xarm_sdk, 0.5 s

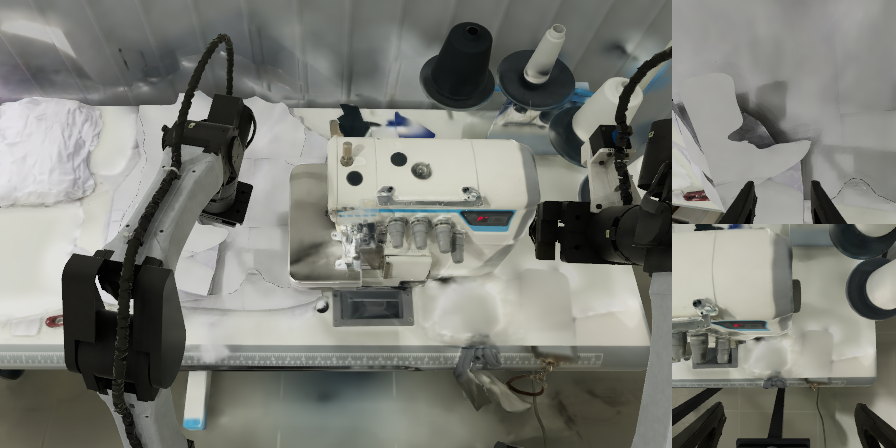R 275 -278 309, 46 0 -89, -2 -100 -1, 93. L 401 203 110, 15 22 -97, -17 -96 -24, 39. Camera -7 22 879, 45 -2 -89, 0 -100 2
right.set_servo_cartesian([275.1, -277.9, 309.3, -179.4, -27.1, -1.5])
right.set_gripper_position(850)
left.set_servo_cartesian([401.1, 202.9, 109.8, -166.1, -6.0, -11.3])
left.set_gripper_position(356)

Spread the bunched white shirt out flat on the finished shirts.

left.set_servo_cartesian([397.2, 205.9, 87.6, -166.2, -5.3, -11.2])
left.set_gripper_position(358)
